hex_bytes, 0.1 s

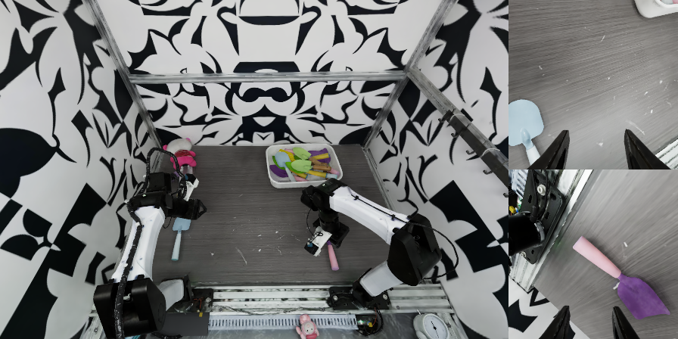R 279 772 283, 29 92 -26, -57 38 72, 42. L -207 718 385, 40 83 40, 91 -29 -31, 55. Camera 895, 0 78 62, 100 0 0

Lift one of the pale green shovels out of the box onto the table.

7A98C377D7738739898EE8008008008008008006B6
